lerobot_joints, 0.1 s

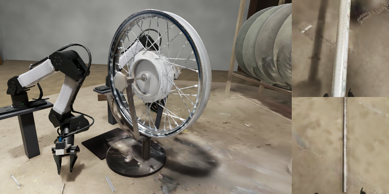R joints 29 153 35 53 43 55, 301 -214 61, 60 -44 -66, -59 -81 0, 37. L joints 52 137 25 52 19 28, 226 456 96, 55 19 -81, 33 -95 0, 16. Camera 947 -460 593, -64 70 -33, 73 68 3
{"right_j1.pos": 28.7, "right_j2.pos": 153.1, "right_j3.pos": 35.1, "right_j4.pos": 53.0, "right_j5.pos": 43.0, "right_j6.pos": 54.8, "right_grip.pos": 40, "left_j1.pos": 51.8, "left_j2.pos": 136.6, "left_j3.pos": 25.4, "left_j4.pos": 51.8, "left_j5.pos": 18.8, "left_j6.pos": 27.9, "left_grip.pos": 18}

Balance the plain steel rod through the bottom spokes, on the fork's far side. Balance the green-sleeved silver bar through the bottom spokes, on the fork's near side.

{"right_j1.pos": 30.2, "right_j2.pos": 157.3, "right_j3.pos": 36.6, "right_j4.pos": 53.5, "right_j5.pos": 43.6, "right_j6.pos": 57.2, "right_grip.pos": 42, "left_j1.pos": 51.8, "left_j2.pos": 136.9, "left_j3.pos": 25.5, "left_j4.pos": 51.9, "left_j5.pos": 19.1, "left_j6.pos": 28.0, "left_grip.pos": 0}
